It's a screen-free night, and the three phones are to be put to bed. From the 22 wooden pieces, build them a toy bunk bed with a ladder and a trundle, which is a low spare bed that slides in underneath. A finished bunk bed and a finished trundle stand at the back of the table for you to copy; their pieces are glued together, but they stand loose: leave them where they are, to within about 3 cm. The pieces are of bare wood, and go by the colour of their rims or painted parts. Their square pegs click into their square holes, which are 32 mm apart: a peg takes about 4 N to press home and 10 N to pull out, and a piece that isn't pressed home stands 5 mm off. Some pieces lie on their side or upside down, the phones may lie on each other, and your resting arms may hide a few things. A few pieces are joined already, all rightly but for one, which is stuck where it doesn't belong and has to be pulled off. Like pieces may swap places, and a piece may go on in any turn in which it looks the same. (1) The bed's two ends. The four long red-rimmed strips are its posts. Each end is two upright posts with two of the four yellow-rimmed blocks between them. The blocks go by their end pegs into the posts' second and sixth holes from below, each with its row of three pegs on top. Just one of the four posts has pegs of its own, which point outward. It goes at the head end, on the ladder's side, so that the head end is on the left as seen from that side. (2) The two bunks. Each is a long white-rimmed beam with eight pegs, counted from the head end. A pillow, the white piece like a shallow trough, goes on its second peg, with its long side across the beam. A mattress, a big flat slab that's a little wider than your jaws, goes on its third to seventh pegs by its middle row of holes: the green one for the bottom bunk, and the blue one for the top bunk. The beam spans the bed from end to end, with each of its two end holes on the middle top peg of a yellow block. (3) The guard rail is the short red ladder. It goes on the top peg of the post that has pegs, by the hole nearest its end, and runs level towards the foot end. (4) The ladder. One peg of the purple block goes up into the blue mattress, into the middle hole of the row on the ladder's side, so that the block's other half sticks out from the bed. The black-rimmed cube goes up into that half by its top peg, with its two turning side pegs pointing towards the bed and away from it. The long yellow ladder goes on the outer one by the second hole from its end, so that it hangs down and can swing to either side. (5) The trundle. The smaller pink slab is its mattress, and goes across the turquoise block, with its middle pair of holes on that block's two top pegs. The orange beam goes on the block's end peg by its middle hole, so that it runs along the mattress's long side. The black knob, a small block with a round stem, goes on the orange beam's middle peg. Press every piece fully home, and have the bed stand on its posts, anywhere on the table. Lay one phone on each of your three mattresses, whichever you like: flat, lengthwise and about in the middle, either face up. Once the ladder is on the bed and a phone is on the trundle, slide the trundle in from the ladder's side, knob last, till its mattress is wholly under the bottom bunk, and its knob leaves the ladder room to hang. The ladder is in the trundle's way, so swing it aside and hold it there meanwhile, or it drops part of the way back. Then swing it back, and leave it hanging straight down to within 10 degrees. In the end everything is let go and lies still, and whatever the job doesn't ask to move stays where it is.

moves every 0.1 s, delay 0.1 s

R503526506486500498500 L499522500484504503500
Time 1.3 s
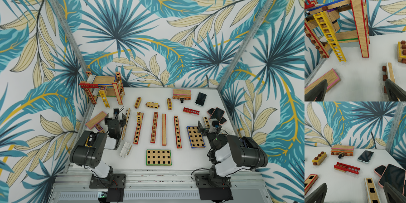C551 R597695362497506600600496503094 L440697379477522595596522518093

R506552511473501496500 L499544501468508507500
R510554520467501495500 L491540502462509507500
R514547523467501494500 L483526501464508505500
R515534519467500494500 L479513489466506503500
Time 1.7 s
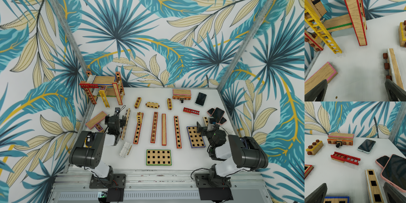C551 R599705368498529596600494504094 L437705381480546587595531506093

R513529512467499495500 L479507479466506501500
R514523501466499496500 L483502467465507498500
R517518492465499497500 L486498459465507495500
R515508479464499497500 L491492448466507493500
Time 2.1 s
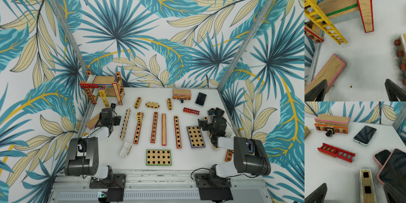C551 R605708374501553585599491505094 L429702377482567572595531495093

R510499470465498498500 L495488441466507491500
R503492458465496499500 L500481431467506488500
R501488449465496500500 L504476425468505486500
R499483438464495501500 L509470422471504485500
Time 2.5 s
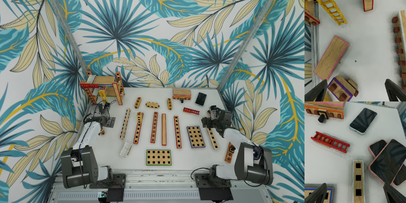C551 R608703368501574567599492508094 L425695363490585552597521485093

R496477431464495502500 L513465422474503485500
R493469423466495503500 L515466432479502487500
R489464418467495504500 L515467442484501489500
R489464426474496503500 L513474457490501491500
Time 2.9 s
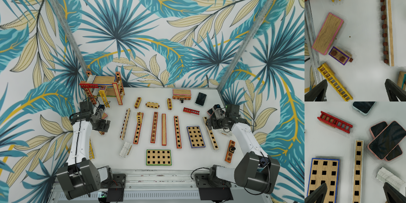C551 R608691353497589545599496513094 L425683346499593536598508482093

R489465436479496502500 L509479469494500493500
R491473452486497501500 L507486480496500495500
R494477465491498501500 L506491487497501497500
R497486476494499500500 L505494492498501498500
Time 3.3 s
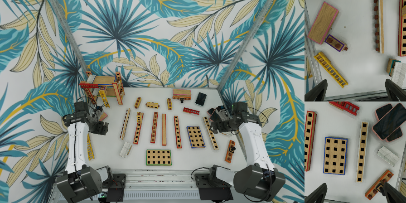C551 R605681340495594533599500516094 L426679340502595532598503483093

R498491484496499500500 L504494494
R498494489497499500500 L503493495
R499494492 L503493496
R500494494 L503494497
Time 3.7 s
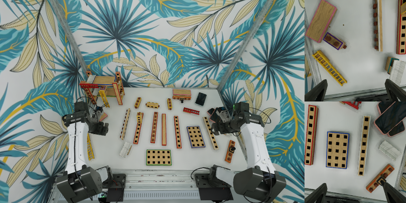C551 R605680337495595530599501515094 L427678339503595531598502483093

R500494495 L502497497
R500494496 L501498498
R500496497
R500498497
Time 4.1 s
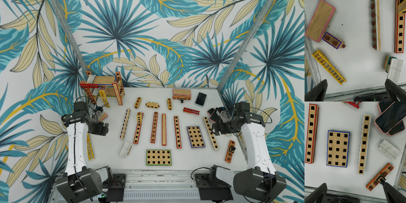C551 R605679336495595530599500516094 L428677338504595531598502482093

hold
hold
hold
hold
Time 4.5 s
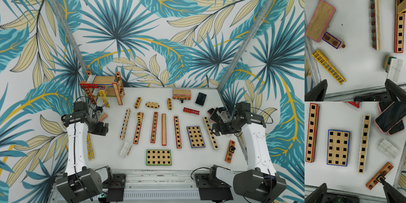C551 R605678336495595530599500516094 L427677338504595531598502482093

R508499528508504495500
R517497556517507491500
R512502579520508490500
R503509591521507491500
R488515593521507494500
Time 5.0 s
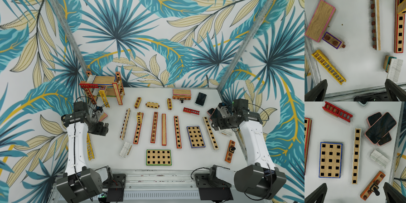C551 R608680352504591541599489513094 L427677338504595531598502482093

R480516591522507495500
R469517586524508498500
R463517583525508500500
R454516577526508503488
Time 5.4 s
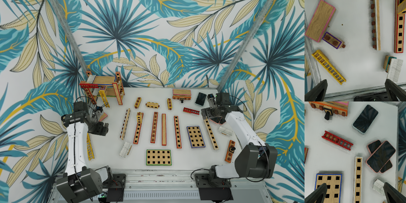C551 R598687376509582556598483510094 L427677338504595531598502482093

R448515573527509505488
R440515564527509508482
R436515557528508510488
R432516546527508513483
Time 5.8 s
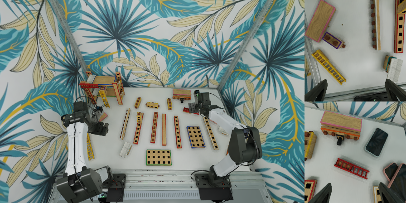C551 R580694395508570571599484505072 L427677338504595531598502482093

R429517538526507514489
R428522525521505514487
R429527514518503514492
R443528507513502512500
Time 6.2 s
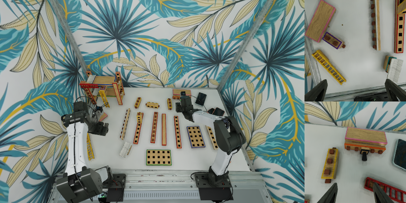C551 R556704404502557582600492503054 L427677339504595531598502482093

R456526504510502510500
R472521509507502507500
R481518513506502506500
R491516522505503505500
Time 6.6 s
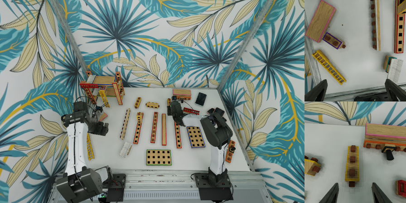C551 R545713405498554584600496505054 L427677339504595531598502482093

R496513529505504504500
R499507523505503504500
R500504514504503504500
R501502506503502503500
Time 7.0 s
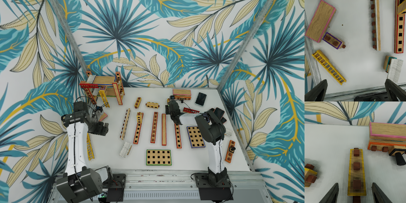C551 R544716410499552585600497503054 L427677339504595531598502482093

R498502505503501503500
R497502504503501503500
R497502504503501503500
R497503503502501503500
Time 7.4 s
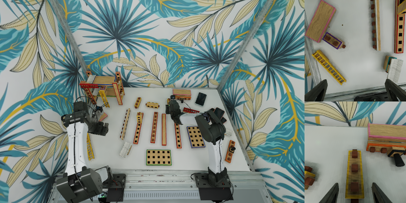C551 R544715411498551586600498503054 L427677339504595531598502482093

R498503502
R499502501
hold
hold
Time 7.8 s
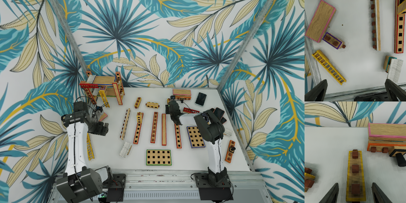C551 R544716412498550587600500502054 L427677339504595531598502482093

hold
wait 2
R499504505
R499508511499499499500
R499508510
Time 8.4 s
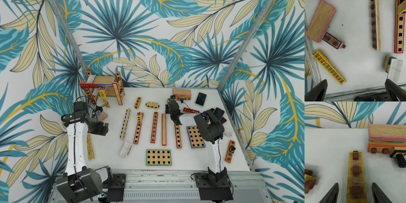C551 R543716413498549587600501502054 L427677339504595531598502482093

R500510509
R501510508498498498500
R500509509498498498500
R500508506498498498500
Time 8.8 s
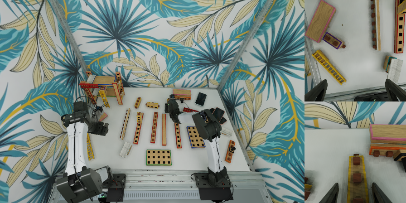C551 R543718417498549587600501501054 L427677339504595531598502482093

R501507504498498498500
R501508504498498498500
R501509505498498498500
R501509506498498498500
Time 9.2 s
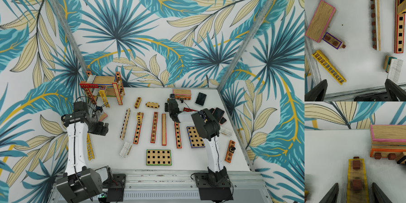C551 R543719419498549587600502501054 L427677339504595531598502482093

R501508505498498497500
R500506503498498497500
R500505500498498497500
R500506498498498497500
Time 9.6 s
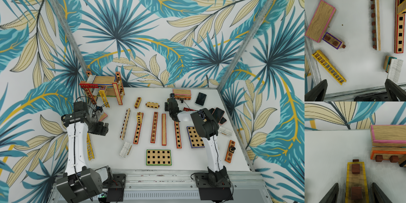C551 R543720421498548588600502501054 L427677339504595531598502482093

R501506498497498497500
R501506498497498497500
R501506498497498497500
R501505498498499498460
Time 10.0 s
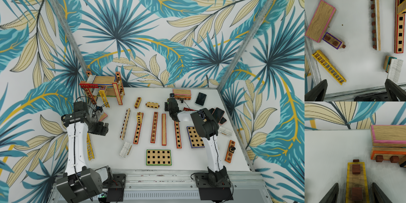C551 R543721421498549587600501502054 L427677339504595531598502482093

R501504498499499498460
R500502499499499499465
R500502499499500499470
R500502499499500500470
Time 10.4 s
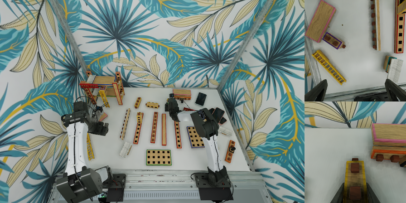C551 R543721421498550587600500503031 L427677339504595531598502482093

R500502499499500500470
R500502499
R500502499
R500502499
R500502499
R500502499
R500502499
R500502499
R500502499
R500502499
hold
R500502499
R500502499
hold
R502498496496500498490
R503494493493499497490
R503491487487498497490
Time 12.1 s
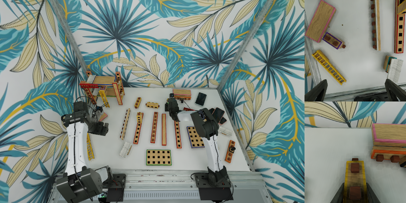C551 R543721421498551586600499503031 L427677339504595531598502482093

R504489481483498497490
R500477471478496498490
R494466464475494500490
R494458451471494501490
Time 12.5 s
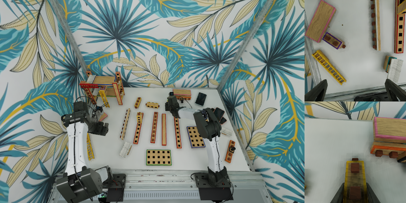C551 R543719415497568574600497507031 L427677339504595531598502482093

R496450443469495502490
R501446430467496502490
R504446420466497502490
R507456412465498502490
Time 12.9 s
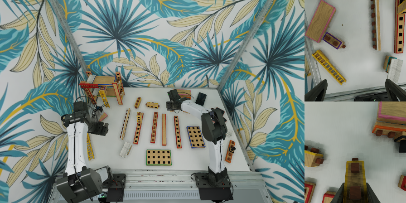C551 R543707399494588547599501511031 L427677339504595531598502482093

R509466409464499502490
R510478411464501501490
R510484415465502501490
R509489418466504500490
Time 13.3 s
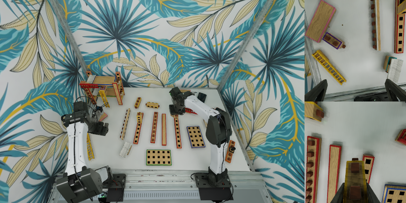C551 R547703375494599511599505509031 L427677339504595531598502482093

R509491421466505499490
R509493425467506497490
R510497427467506496490
R509498435470506495490
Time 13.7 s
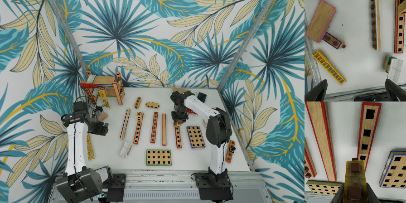C551 R549703355495598479600505502031 L427677339504595531598502482093

R508498442473505494490
R504499457480504496490
R502501466484503497490
R503506473487502497490
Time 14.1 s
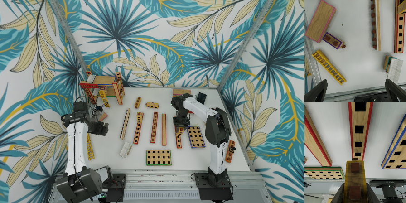C551 R551704343497591459600502497031 L427677339504595531598502482093

R505509476488502496490
R505507480491501496490
R503502485494501497490
R502498489496500498490
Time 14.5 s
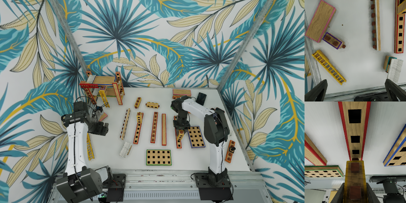C551 R551707340498588453600500495031 L427677339504595531598502482093

R501497490497500499490
R501497490497500499490
R501497490497500499490
R501496491497500499490
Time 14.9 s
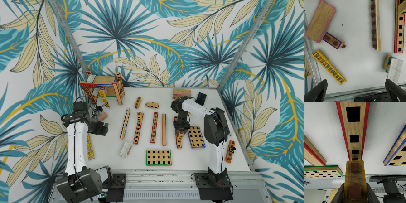C551 R551707339498588452600499495031 L427677339504595531598502482093

R501495493
R501496495
R501497497
R501497499
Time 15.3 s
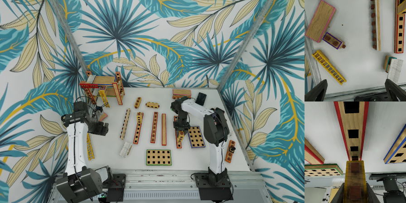C551 R552707337499586449600498495031 L427677339504595531598502482093

R500497500
R500497501
R500497501
R500497501
R499498501
R500498501
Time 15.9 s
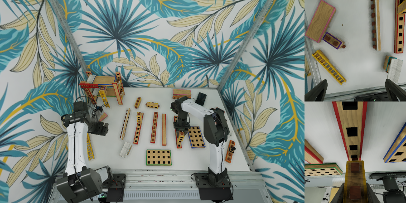C551 R552706337499586449600498495031 L427677339504595531598502482093

hold
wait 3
R498502500500499500490
R497505499499499499490
R497505499
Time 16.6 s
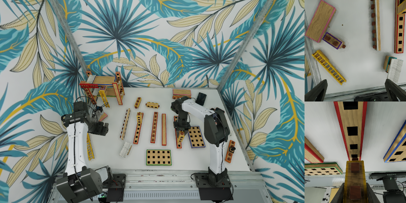C551 R551706337499586450600499495031 L427677339504595531598502482093

R498504500
R499504501
R500504501
R500504501
R500504501
R500504501
R500504501
R500504501
R500504501
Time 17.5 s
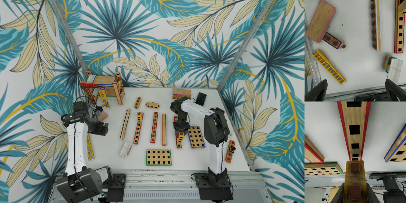C551 R551706337499586450600498496031 L427677339504595531598502482093

R500503501
R500502502
hold
hold
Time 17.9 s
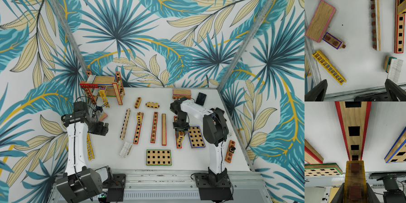C551 R551707337500586449600498496031 L427677339504595531598502482093

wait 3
R500503501499500500490
R501506501498500499490
R501507501
R501507501498500499490
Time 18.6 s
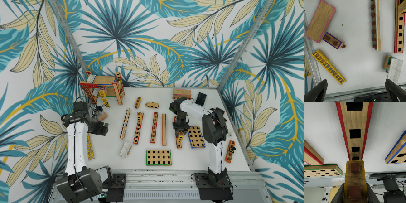C551 R551708337501585447600497496031 L427677339504595531598502482093

R500505502
R500504502
R501502501
hold
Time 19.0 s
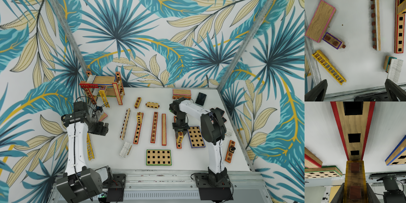C551 R551709337501584446600496496031 L427677339504595531598502482093

hold
R501500500502499502490
R501500499504499503490
R501500499504499503490
R501499499504499503490
R500508504505498502490
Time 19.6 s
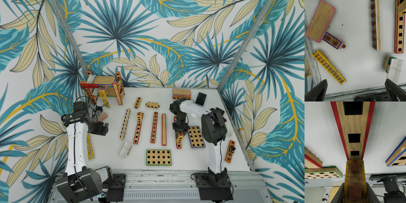C551 R551710337500585448600497496031 L427677339504595531598502482093

R499517509506498502490
R499522513508497501490
R498525518510497502490
R498523517509497502490
